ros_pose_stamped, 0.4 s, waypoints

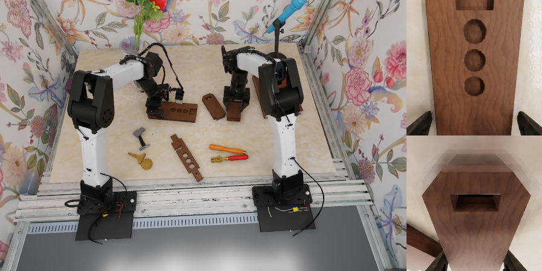R 366 -175 26, -20 3 -98, -15 -99 0, 56. L 378 117 32, -4 -25 -97, -99 15 0, 94. Camera -191 -34 829, 47 -1 -88, -4 -100 -1
right_pose: {position: {x: 0.3657, y: -0.1753, z: 0.0258}, orientation: {x: -0.992, y: 0.076, z: 0.099, w: 0.009}}
right_gripper: {position: 0.0555}
left_pose: {position: {x: 0.3783, y: 0.1170, z: 0.0322}, orientation: {x: 0.645, y: -0.753, z: 0.084, w: 0.100}}
left_gripper: {position: 0.0936}

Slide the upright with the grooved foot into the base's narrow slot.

right_pose: {position: {x: 0.3688, y: -0.1742, z: 0.0577}, orientation: {x: -0.993, y: 0.075, z: 0.089, w: 0.013}}
right_gripper: {position: 0.0149}
left_pose: {position: {x: 0.3785, y: 0.1152, z: 0.0244}, orientation: {x: 0.646, y: -0.753, z: 0.083, w: 0.100}}
